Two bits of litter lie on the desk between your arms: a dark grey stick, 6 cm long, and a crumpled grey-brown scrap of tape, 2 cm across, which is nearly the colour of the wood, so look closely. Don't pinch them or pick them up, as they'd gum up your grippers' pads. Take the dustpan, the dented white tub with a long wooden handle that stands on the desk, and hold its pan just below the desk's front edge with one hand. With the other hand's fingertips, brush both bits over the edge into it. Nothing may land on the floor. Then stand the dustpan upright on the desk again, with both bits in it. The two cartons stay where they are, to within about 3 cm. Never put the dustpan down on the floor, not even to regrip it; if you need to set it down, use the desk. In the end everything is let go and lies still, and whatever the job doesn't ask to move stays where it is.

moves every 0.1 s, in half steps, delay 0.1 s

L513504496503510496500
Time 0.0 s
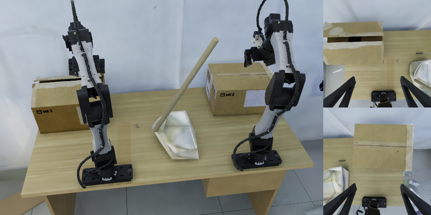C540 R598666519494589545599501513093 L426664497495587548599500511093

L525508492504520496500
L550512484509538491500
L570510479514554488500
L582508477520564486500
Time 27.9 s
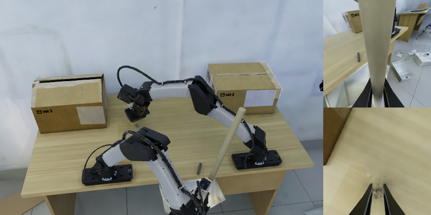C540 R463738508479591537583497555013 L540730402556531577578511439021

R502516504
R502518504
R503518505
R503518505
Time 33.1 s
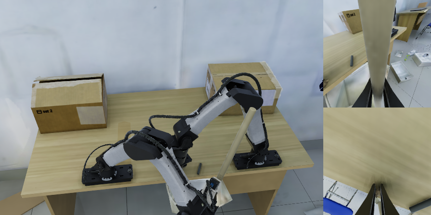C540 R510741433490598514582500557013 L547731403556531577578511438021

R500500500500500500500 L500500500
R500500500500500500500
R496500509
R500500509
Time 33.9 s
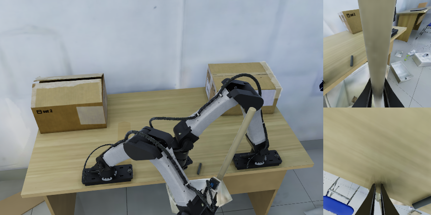C540 R510741431490599513583501556013 L547731403556531577578511438021

R502500504
R502500504
R502500504
R502500504
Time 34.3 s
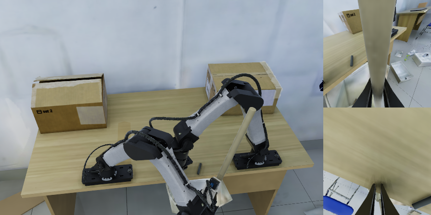C540 R510741431490599513583500556013 L547731403556531577578511438021

R503480505500500500540
R504460507500500500540
R524454517501490497534
R540452522501478497515
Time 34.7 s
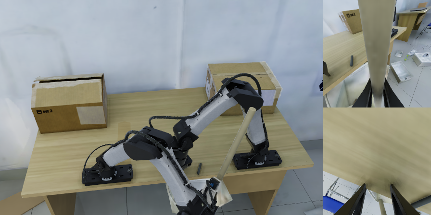C540 R511740433492599514582499557059 L547731403556531577578511438021

R551456526500470500507
R561470528498464496500
R564482526498462496500
R561486523498460496500
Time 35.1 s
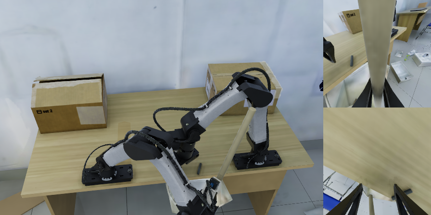C540 R519736438493599513574497567066 L547731403556531577578511438021

R557484521496458497500
R550482520496458500500
R539496516496464502500
R529512508496472502500
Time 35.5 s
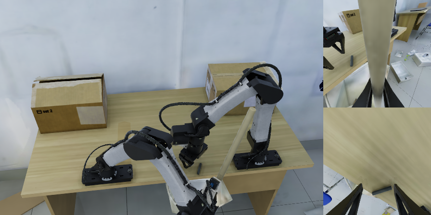C540 R529736443494599511561495579066 L547731403556531577578511438021

R513510498497480504500
R499502494496488506500
R492492493496492506500
R492490493496496506500
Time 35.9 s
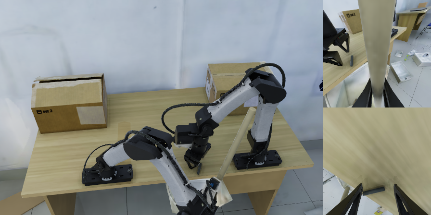C540 R531738444495599510555495584066 L547731403556531577578511438021

R495490494496498506500
R495490494496498506500
R497492495
R498494496
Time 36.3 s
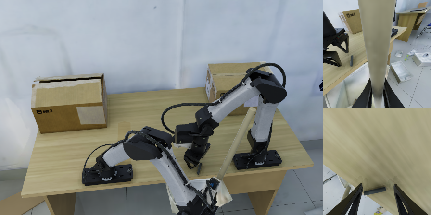C540 R531738443493599508554497584066 L547731403556531577578511438021

hold
hold
hold
R502508495502498499480
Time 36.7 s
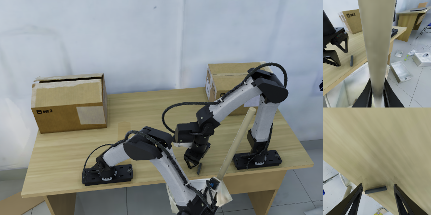C540 R531737443492599508554498584066 L547731403556531577578511438021

R500514491502498499480
R499520489502496499472
R499524489501496497482
R504524489501498497487
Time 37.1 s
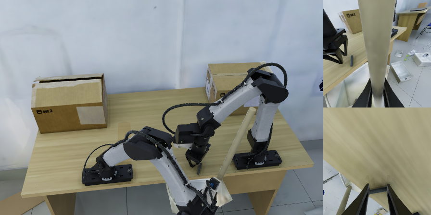C540 R530738442491599508552498585030 L547731403556531577578511438021

R507524492501500497495
R517518489501498497500
R521512488
R521506485
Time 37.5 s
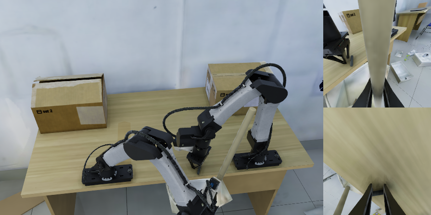C540 R533741441492599508550497586025 L547731403556531577578511438021

R518500487500506500500
R517500489500512500500
R514500493502516499500
R515500495502518499500
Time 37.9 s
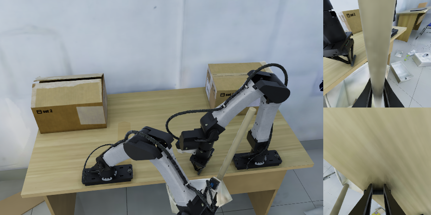C540 R535741439492599507552498586025 L547731403556531577578511438021

R517500494502518499500
R518500496502520499500
R518500496502522499500
R518500496504522498500
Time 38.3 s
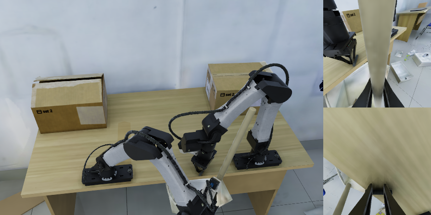C540 R537741437492599507557499582025 L547731403556531577578511438021

R519500497504522498500
R519500497505522497500
R518500500505522497500
R518500500506522499500
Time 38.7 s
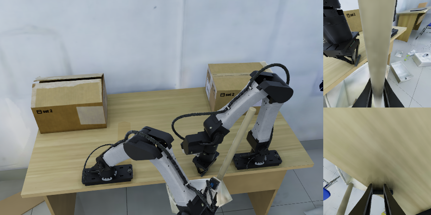C540 R539741435493599507564500577025 L547731403556531577578511438021

R518500500506524499500
R518498500506524499500
R516498501508524498500
R517500503508524498500
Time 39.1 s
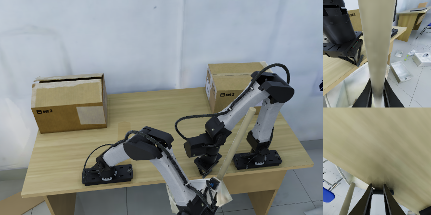C540 R540741433493600507570500571025 L547731403556531577578511438021

R519500502508522498500
R519500502508522498500
R519500502508522498500
R518498500508524498500
